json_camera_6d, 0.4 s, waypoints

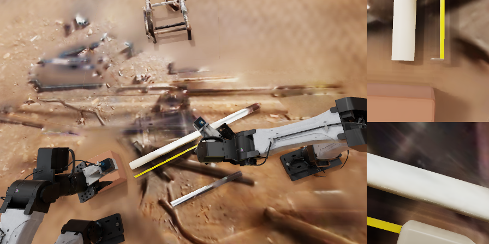R 89 64 803, -30 -13 94, 73 -67 14, 94. L -244 177 717, 48 8 88, 43 84 -32, 34. Camera 856, -9 -31 -95
{"right": {"position": [0.089, 0.064, 0.803], "rotation": [-0.615, -0.731, -0.296, 0.729, -0.670, 0.138], "gripper": 0.094}, "left": {"position": [-0.244, 0.177, 0.717], "rotation": [0.766, -0.529, -0.366, 0.432, 0.845, -0.317], "gripper": 0.034}}

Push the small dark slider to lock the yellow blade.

{"right": {"position": [0.122, 0.075, 0.735], "rotation": [-0.633, -0.722, -0.280, 0.728, -0.678, 0.104], "gripper": 0.094}, "left": {"position": [-0.244, 0.177, 0.717], "rotation": [0.765, -0.530, -0.365, 0.433, 0.844, -0.316], "gripper": 0.034}}
